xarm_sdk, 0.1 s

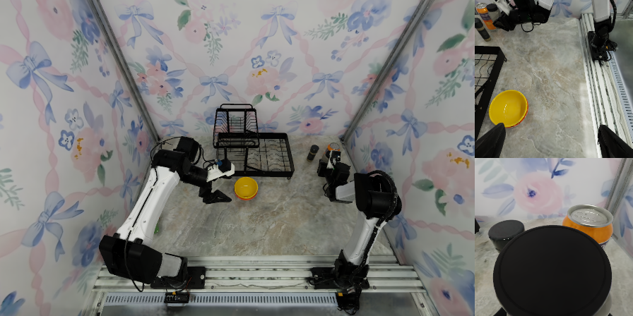R 508 -375 78, 95 -13 -28, -14 -99 0, 53. L 228 117 294, -1 -81 -58, -100 0 1, 85. Camera -119 83 882, 63 0 -78, 0 -100 0
right.set_servo_cartesian([508.1, -375.4, 78.1, 179.1, -73.9, -7.0])
right.set_gripper_position(486)
left.set_servo_cartesian([227.9, 117.1, 293.9, 178.7, -54.5, -89.1])
left.set_gripper_position(775)

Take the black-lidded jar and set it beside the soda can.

right.set_servo_cartesian([507.7, -375.0, 62.4, 178.6, -73.6, -6.2])
right.set_gripper_position(116)
left.set_servo_cartesian([227.8, 116.9, 294.1, 178.7, -54.5, -89.1])
left.set_gripper_position(776)
